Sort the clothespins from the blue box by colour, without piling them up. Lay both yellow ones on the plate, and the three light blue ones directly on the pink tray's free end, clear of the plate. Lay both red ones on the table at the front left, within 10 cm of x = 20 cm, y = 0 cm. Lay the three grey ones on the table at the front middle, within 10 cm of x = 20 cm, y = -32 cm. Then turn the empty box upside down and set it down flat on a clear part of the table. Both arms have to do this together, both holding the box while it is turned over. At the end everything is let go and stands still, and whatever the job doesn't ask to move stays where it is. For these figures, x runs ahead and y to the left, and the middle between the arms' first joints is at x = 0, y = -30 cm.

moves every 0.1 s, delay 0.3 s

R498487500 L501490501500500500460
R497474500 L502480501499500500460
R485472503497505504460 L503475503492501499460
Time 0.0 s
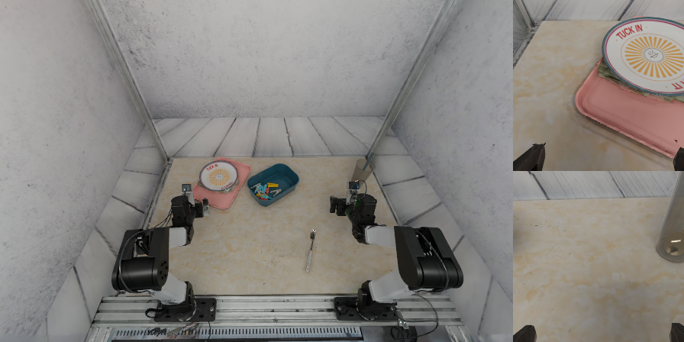C548 R592697386499545589600501500094 L430698384491546588600503508094

R475472507494510507460 L504470507487502499475
R464486507489513510460 L505477506481502498485
R465500502485517511475 L507491499475503497500
R469506500483520512484 L509501493471503497500
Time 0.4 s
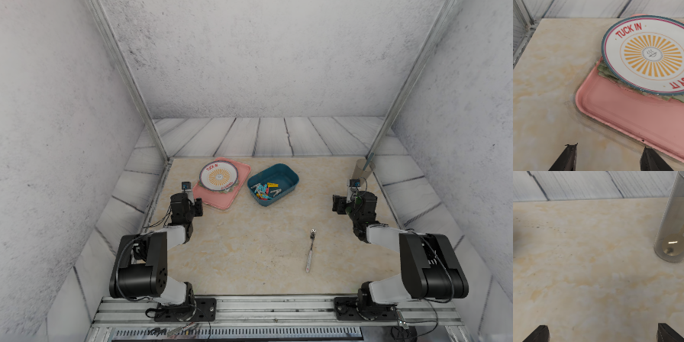C548 R586690388500548588600504498051 L430690386492551586600503508032

R471510500482521512500 L510503492469504497500
R471510500483522511500 L511505492468504496500
R471508499483522511500 L511506490468504496500
R469507498483521511500 L509508487476503497500
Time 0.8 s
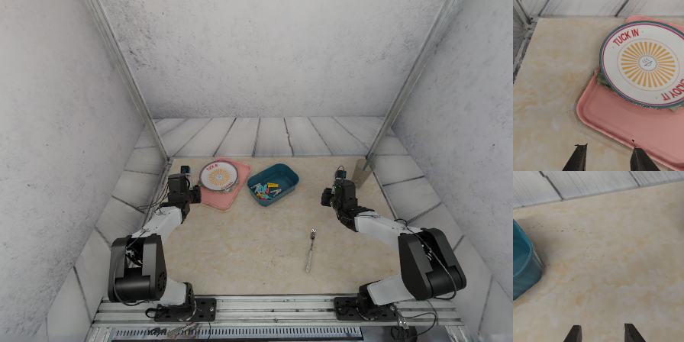C548 R573690389503559581598513487031 L431684389494565576600503506031

R469506498483521511500 L507510484483503498500
R469507497483521510500 L505511484489502498500
R469508495483521510500 L504506491493501499500
R469509494483520510500 L503501497497501499500
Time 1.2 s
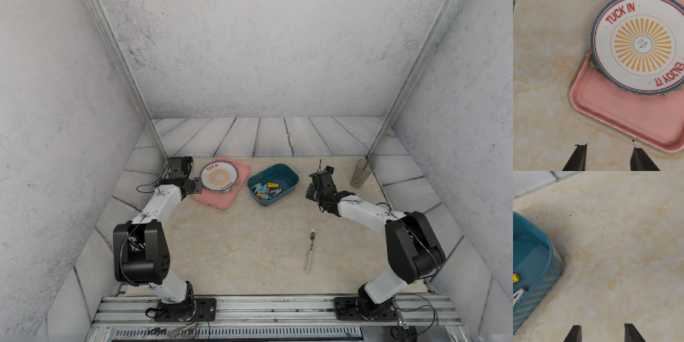C548 R560690391507571570593521469031 L433683389497580560600501503031

R469508493483520509500 L503499499
R467507493482520509500 L503498501
R466507492482518509500 L502498502
R478508489485514507500 L501498502
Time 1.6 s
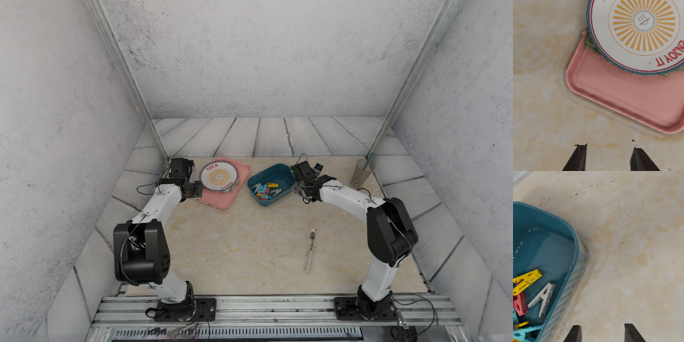C548 R545691394509582556582526449031 L434685386498584555600500503031

R483509487486512505500
R486508487486511504500
R481505493488510505500
R483506491490508504500
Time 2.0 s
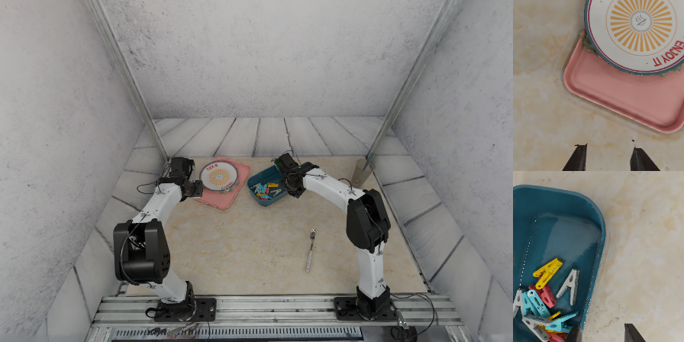C548 R536692394509589546573526437031 L434685387499583555600500502031

R488508490490507503500
R492509492490507502500
R493509496491506502500
R494510496492505502500
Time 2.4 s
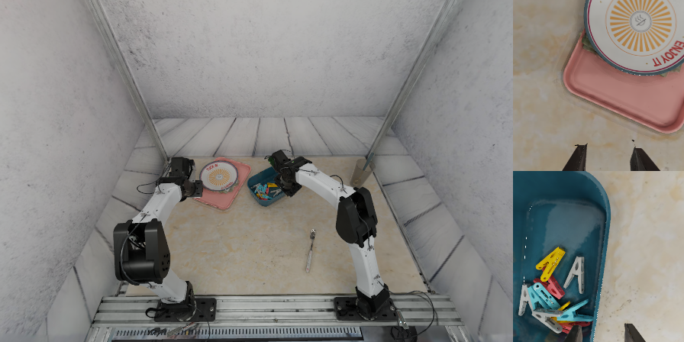C548 R530693394506592538565525428031 L434685387499583555600500502031

R496510495492505501500
R496509496493505501500
R496508497493505501500
R499507495494503500500
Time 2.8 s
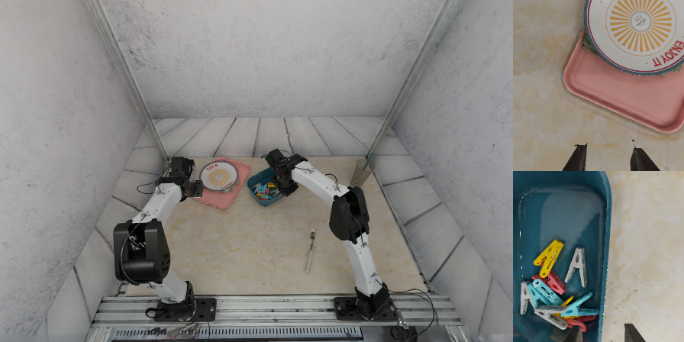C548 R527695395504594533561523424031 L434685387499583555600500502031

R501505495495502499500
R503504494496501498500
R502503495497501498500
R502503496498501498500
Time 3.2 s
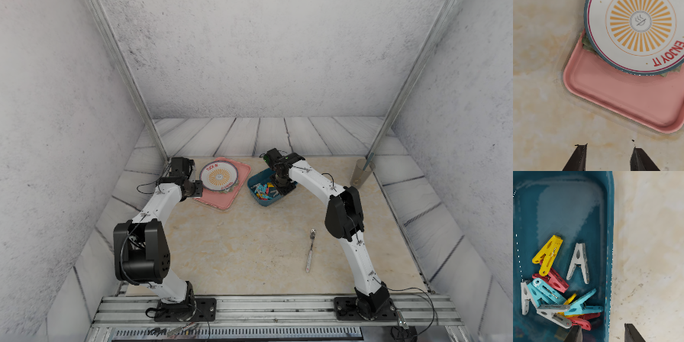C548 R526695395503595530558522422031 L434685387499583555600500502031

R502503496
R502503497
R502502498
hold
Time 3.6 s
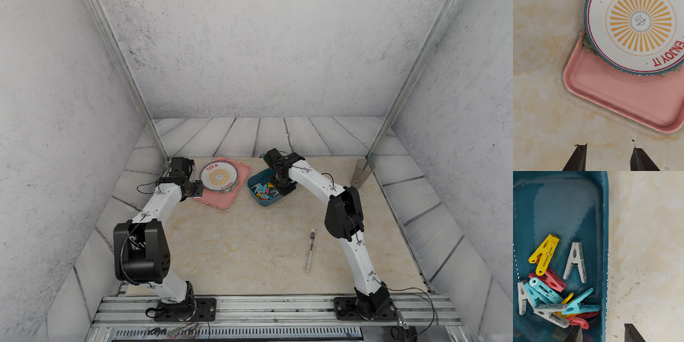C548 R526696395504596529558522421031 L434685387499583555600500502031

hold
hold
hold
R500508505
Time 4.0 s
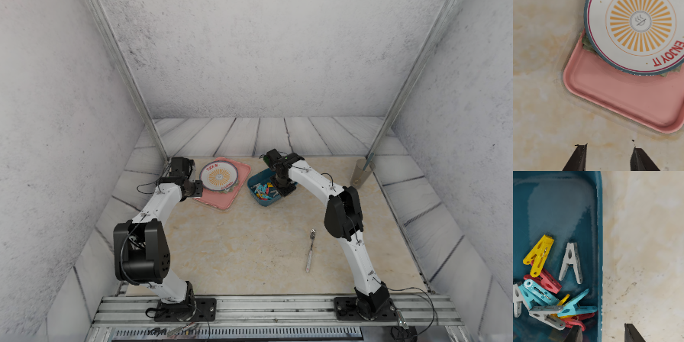C548 R526696394505596528557520421031 L434685387499583555600500502031

R500517510500501500500
R501527512
R501533514
R501532514
R503531513
R503522510
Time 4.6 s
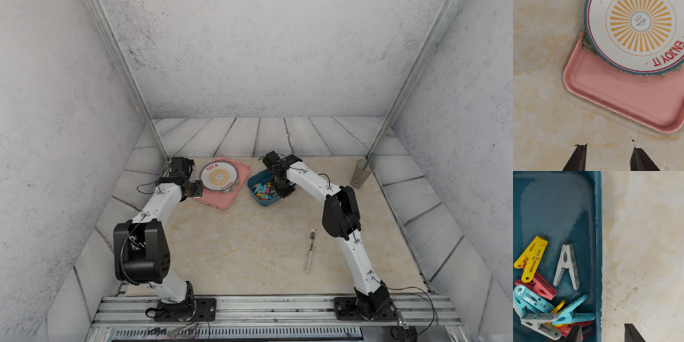C548 R525704396506596526557518420031 L434685387499583555600500502031

R502514507
R501507504
R502504502
R503505501
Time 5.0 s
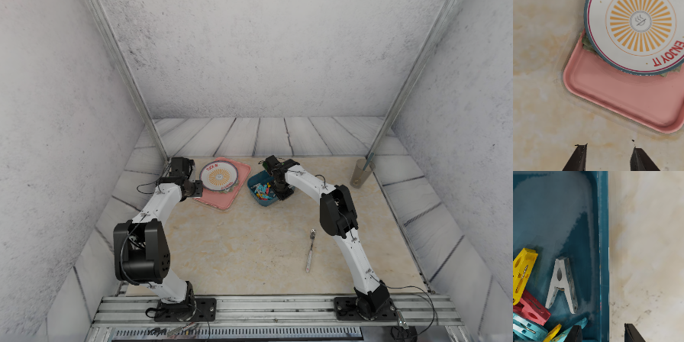C548 R526709398506596526556519420031 L434685387499583555600500502031

R503505500
R503503501500499500469
R501500502501499500469
R500498501501500501488
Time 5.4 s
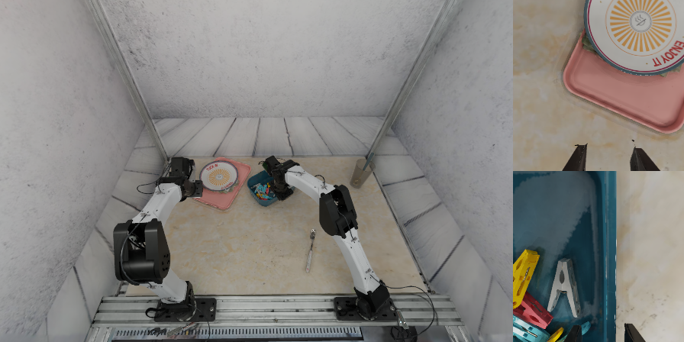C548 R526710398506596527557519420031 L434685387499583555600500502031

hold
R501498499
R501498498
R501488498
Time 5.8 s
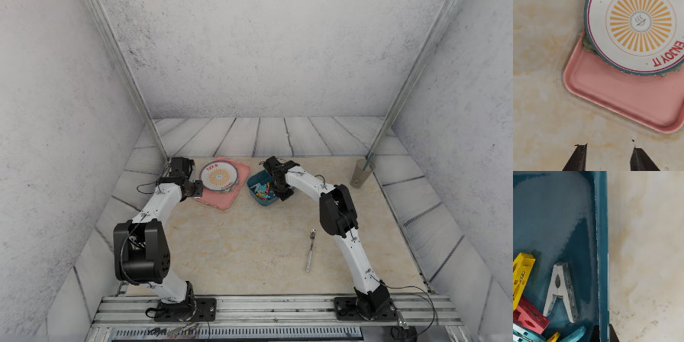C548 R526711399505596527557520420003 L434685387499583555600500502031

R501478498
R500468499
R500460500
R499467502
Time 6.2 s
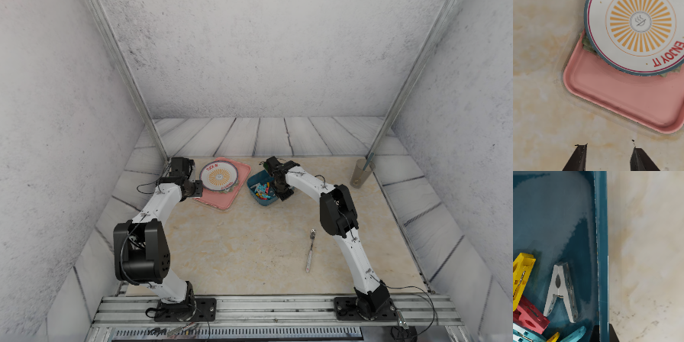C548 R527710398506596527557519420003 L434685387499583555600500502031

R498478503
R498487502
R497489503
R496489506503500502498
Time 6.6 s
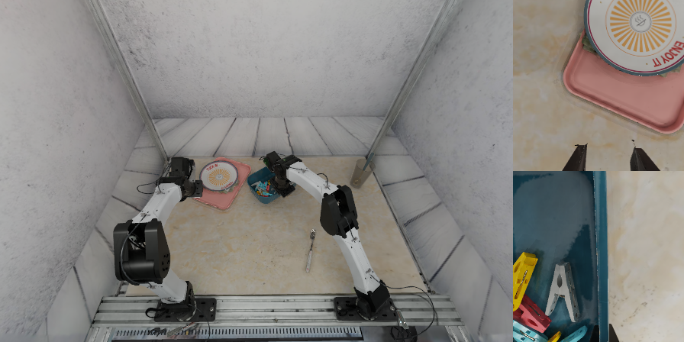C548 R527703398507597525557517420003 L434685387499583555600500502031

R495488507504500502498
R495490507504500502498
R497494505
R498497503
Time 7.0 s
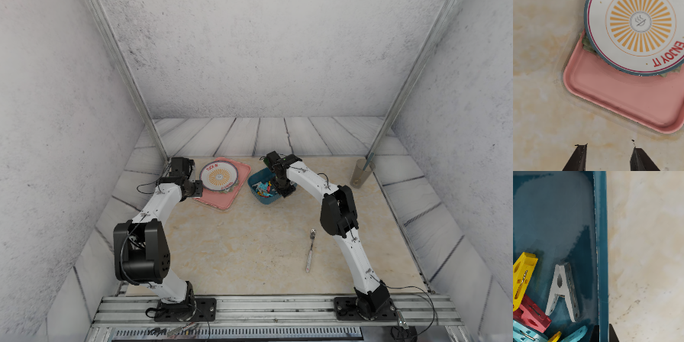C548 R527702397507597525557517420003 L434685387499583555600500502031

R498498502
R498498502
R499499502
R499499502
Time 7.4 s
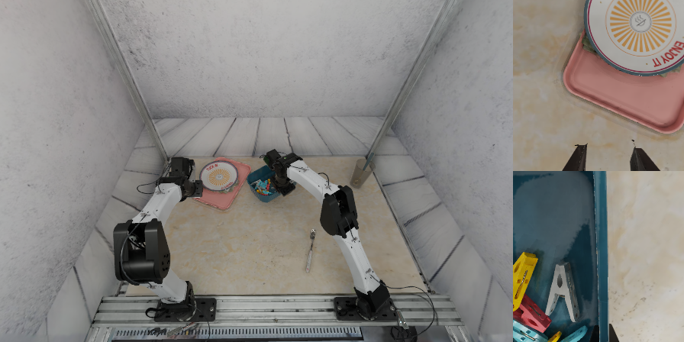C548 R527701398506596527557519420003 L434685387499583555600500502031

R500499502
hold
hold
hold
R500499491500492500498
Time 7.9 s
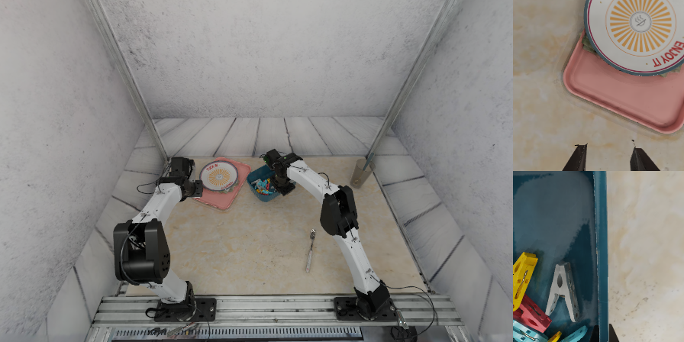C548 R526701399505596527557519420003 L434685387499583555600500502031

R499499482500484500498
R499498473500477500498
R496488473501473502498
R489481476504470505498
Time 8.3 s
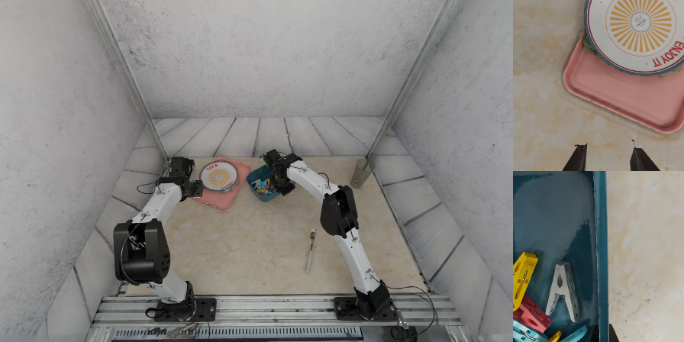C548 R527704397506596526561517423003 L434685387499583555600500502031

R486481476504469505498
R487486473503469505498
R488490471502468504498
R489492470501468504498
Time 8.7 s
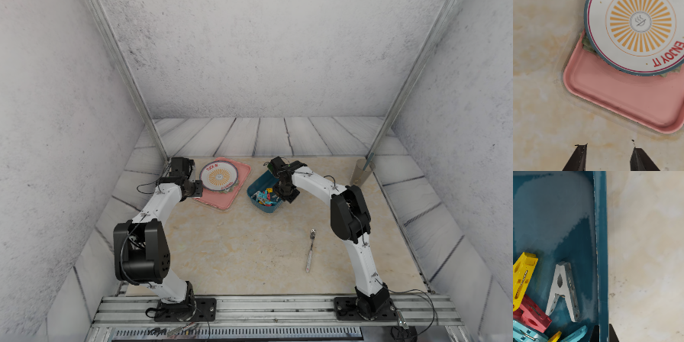C548 R529703387500597526580516442003 L434685387499583555600500502031

R489492470501468504498
R488491471501468504498
R488492470501468505498
R489496472500470505498
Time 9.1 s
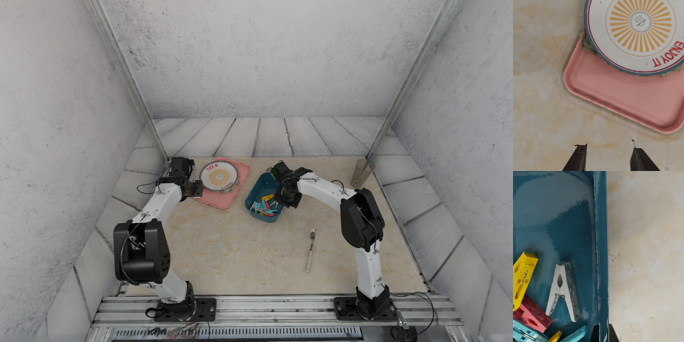C548 R529703379492597524593515467003 L434685387499583555600500502031

R490501474500472505498
R490508480500480504498
R490513485500487505498
R490516490500492505498
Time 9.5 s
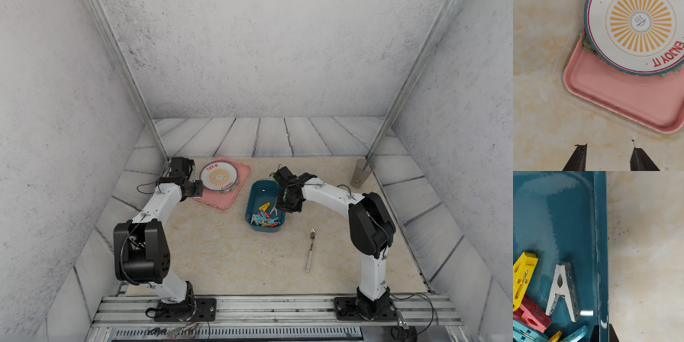C548 R529703372487597522598515490003 L434685387499583555600500502031

R491517493500495505498
R491511495500496505498
R491507495499497505498
R493505493498497504498
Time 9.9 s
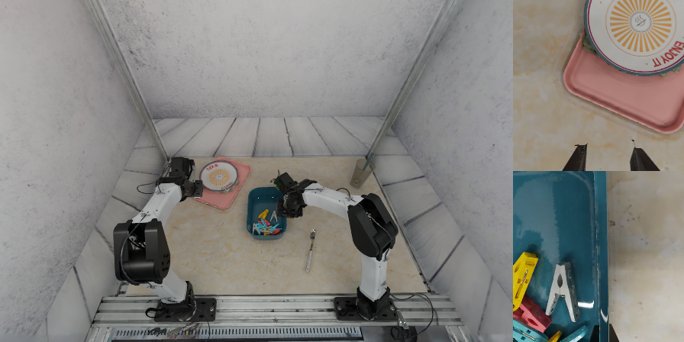C548 R528708370485597521599516498003 L434685387499583555600500502031

R494505492497497503498
R495505491497497503498 L513502497497504500500
R496505490497497503498 L526504494494507500500
R496505491497498502520 L538507491492511500500
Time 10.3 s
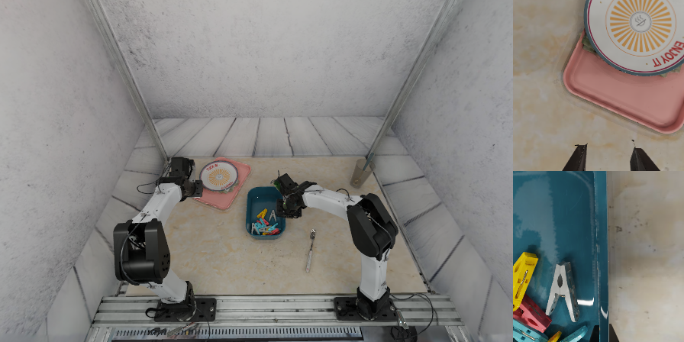C548 R527709371483596523598517499003 L434685387499583555600500502031

R497502493498498501520 L543509489489512500500
R502487493499499500515 L542512486488512500500
R508474491 L541512485487511500500
R513460489 L541512484487511500500
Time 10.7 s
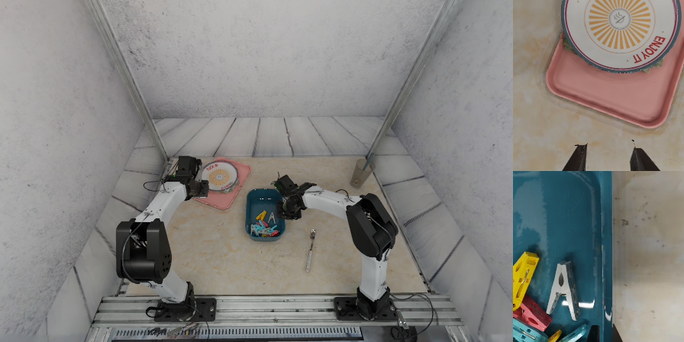C548 R526710369480596521598520501021 L446685386505586551600500491031

R514451488 L541512483486512500500
R521456486 L541512483486512500500
R529465482498501498500 L541513482486511500500
R540483476496501496500 L541513481486511500500
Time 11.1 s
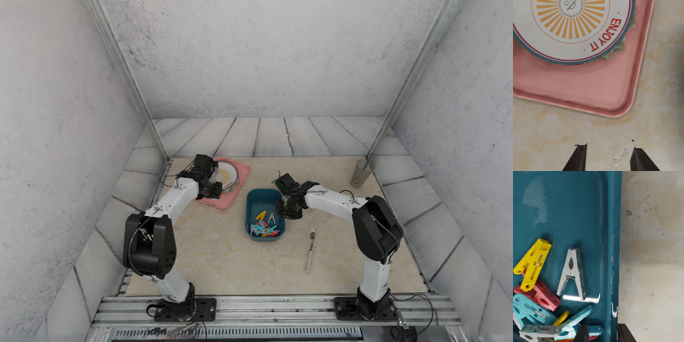C548 R527699367478595522597522502021 L460687384511590542597499477031

R547496474495501496500 L541512481486511500500
R551506472495501495500 L540512481485511500500
R549506473496500496500 L540511481485511500500
R546504474497500497500 L539513480485511501500
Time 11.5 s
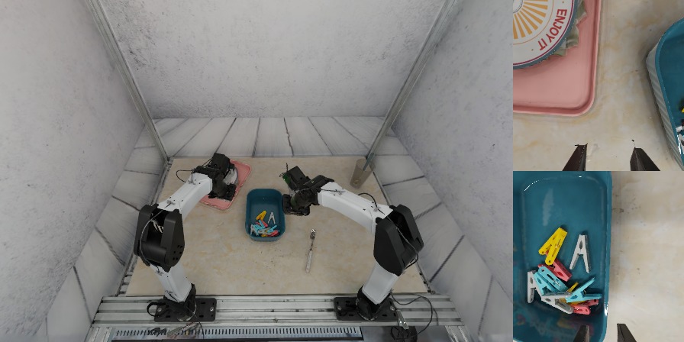C548 R534691362477595523597523502021 L472689382515593532594497466031

R545502476498499497500 L538514478485511501500
R532502482498499497500 L525512481487508501500
R529503483497499497500 L521512482488507501500
R526505483497499497500 L518512483488507501500
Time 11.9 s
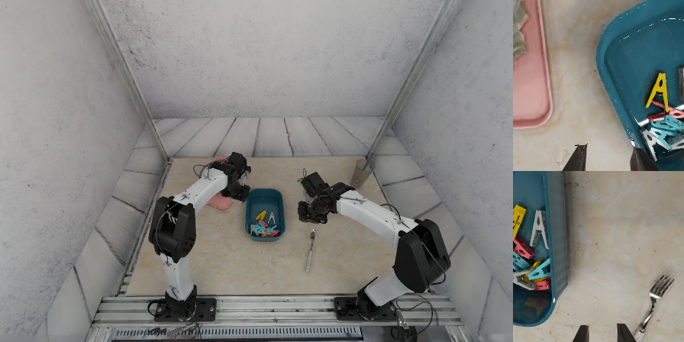C548 R548691355478595522597522501021 L486691380518596521589493454031

R528506481496499498500 L519512484489507501500
R524504485497500498500 L515511485490506501500
R520503487497500498500 L513511484491506501500
R517504487496500498500 L510509486492505501500
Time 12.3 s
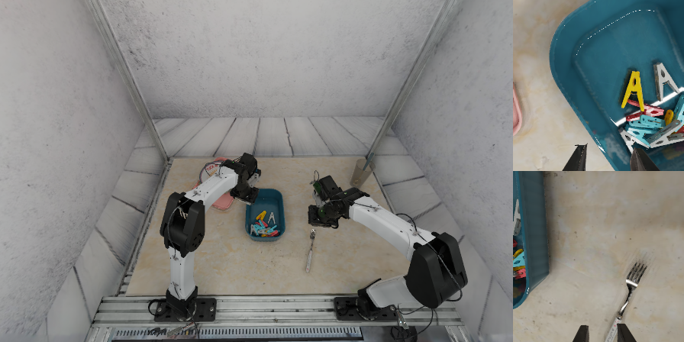C548 R555691351478595522598522502021 L493693378520597514586490449031

R517505487496500497500 L509509488492505501500
R516505487496500497500 L509510488492505502500
R514505488496500498500 L508510488492504502500
R515505488496500498500 L507510487492504502500
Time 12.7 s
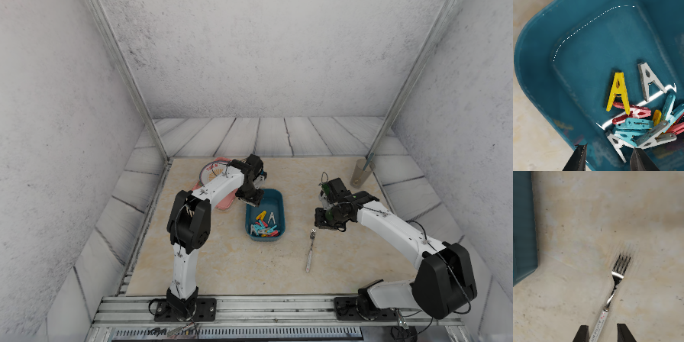C548 R560691349478595523597522502021 L498695376520598509583488446031

R515504488496501498500 L506509487493504501500
R513504489496500498500 L505508488493504501500
R510504490496500498500 L503507489494503501500
R507505491496501498500 L501506490494502501500
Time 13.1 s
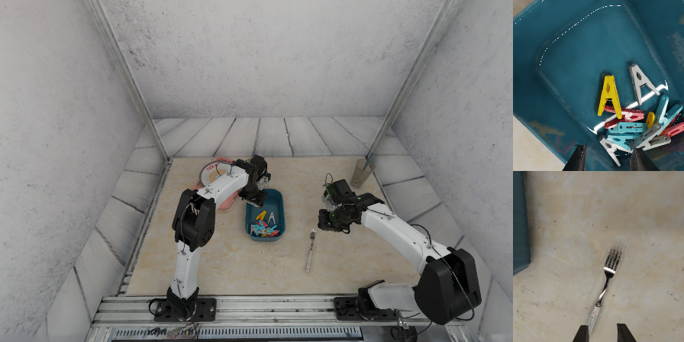C548 R562691348478595523597522502021 L501697376520598506582487444031

R506506492495501498500 L500505490494502502500
R506505492496501498500 L499505490495502502500
R506504493496501498500 L499505490495502502500
R505504494496501498500 L498506490495501502500
